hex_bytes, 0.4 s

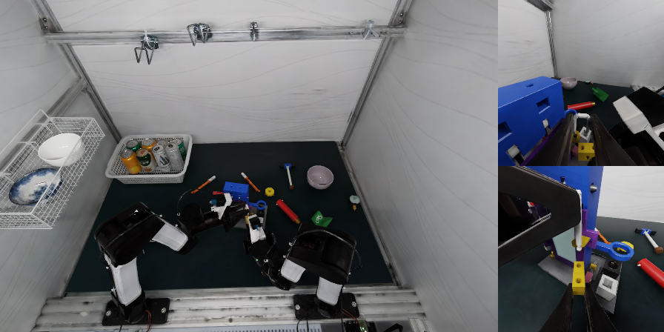R 0 813 395, -34 25 91, 94 0 35, 14. L -21 725 422, 94 -5 34, 34 0 -94, 24. Camera 879, 0 76 65, 100 1 0

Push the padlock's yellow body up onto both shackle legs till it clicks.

800800800800800800E597DC824805800800800C7C
